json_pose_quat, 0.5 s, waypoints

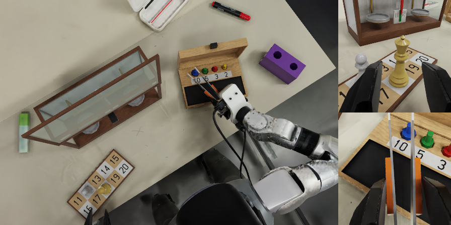R 256 -200 57, 81 13 -57, 16 -99 0, 29. L 158 239 80, 83 -56 -9, -55 -83 3, 33. Camera 151 26 952, 15 -10 -98, -54 -84 0
{"right": {"position": [0.256, -0.200, 0.057], "rotation": [0.035, -0.882, -0.072, -0.464], "gripper": 0.029}, "left": {"position": [0.158, 0.239, 0.080], "rotation": [0.206, 0.710, -0.204, 0.642], "gripper": 0.033}}

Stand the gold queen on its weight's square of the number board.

{"right": {"position": [0.261, -0.216, 0.060], "rotation": [0.118, -0.850, -0.236, -0.456], "gripper": 0.027}}
